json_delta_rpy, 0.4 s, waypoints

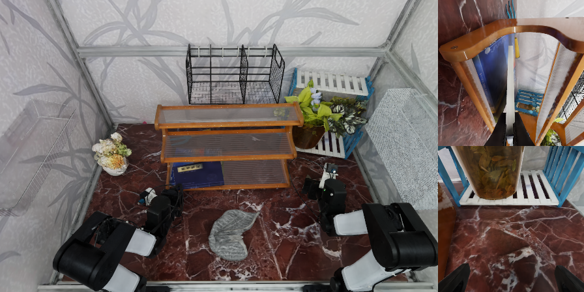R 378 -333 72, 89 -20 -41, -22 -98 1, 92. L 337 195 92, 93 -20 -29, 29 -7 96, 8. Camera -125 52 885, 64 0 -77, 0 -100 0

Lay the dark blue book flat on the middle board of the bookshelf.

{"right": {"position": {"x": 0.1, "y": -0.1, "z": 0.2}}, "left": {"position": {"x": -99.7, "y": -60.1, "z": 75.0}, "rotation": {"roll": 1.5, "pitch": 1.3, "yaw": -1.2}, "grip": 0.00}}
